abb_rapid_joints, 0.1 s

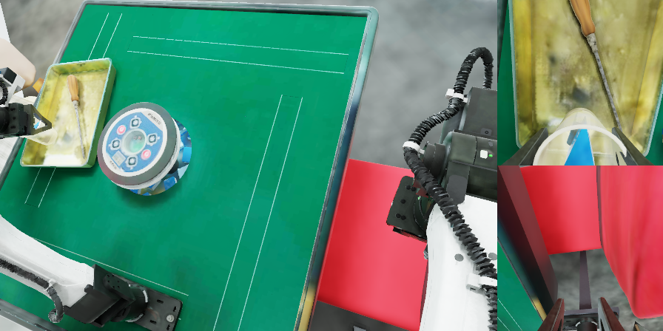R joints -3 91 78 -78 0 4, 274 -245 420, -1 0 -100, -12 -99 0, 32. L joints 55 122 107 -63 10 37, 291 588 379, 26 7 -96, 28 -96 1, 62. Camera 173 -168 956, 22 34 -91, 29 -92 -27
T_ROB_R: MoveAbsJ [-2.9,90.8,78.0,-77.6,0.0,3.9], vmax, fine, tool0;
T_ROB_R: g_MoveTo 31.8;
T_ROB_L: MoveAbsJ [54.5,121.9,106.9,-63.1,9.7,36.8], vmax, fine, tool0;
T_ROB_L: g_MoveTo 61.7;

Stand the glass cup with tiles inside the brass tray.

T_ROB_R: g_MoveTo 31.9;
T_ROB_L: MoveAbsJ [55.7,125.7,105.1,-54.7,12.7,38.8], vmax, fine, tool0;
T_ROB_L: g_MoveTo 55.7;
